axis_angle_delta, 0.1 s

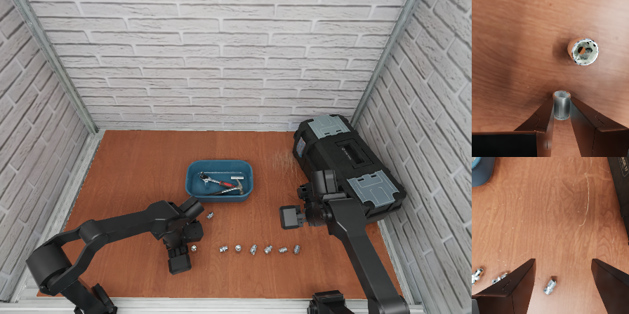R 251 -274 154, 43 5 -90, 12 -99 0, 48. L 198 117 16, 2 0 -100, -96 -29 -2, 10. Camera -115 -58 883, 63 -1 -78, 0 -100 1

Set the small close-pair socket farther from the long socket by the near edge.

right position: 0.0 0.0 0.0; gripper: 4.9
left position: 0.0 0.0 -0.2; rotation: -0.79 -0.62 0.00 0.2; gripper: 2.6
